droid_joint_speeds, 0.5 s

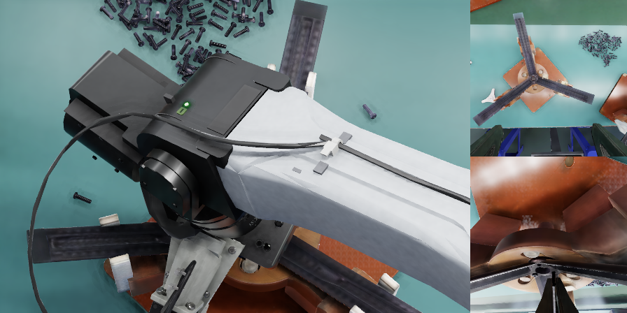R joints 62 115 94 -67 19 -99, 231 11 99, 30 -12 -95, 33 94 -1, 5. L joints 13 77 99 -85 7 10, 272 351 316, 48 -2 -88, 0 -100 2, 92. Camera -95 -25 836, 45 6 -89, 16 -99 1

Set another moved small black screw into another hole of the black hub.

[0.09, 0.00, -0.07, 0.05, 0.19, 0.09, 1.00, 0.00, 0.00, 0.00, 0.00, 0.00, 0.00, 0.00]
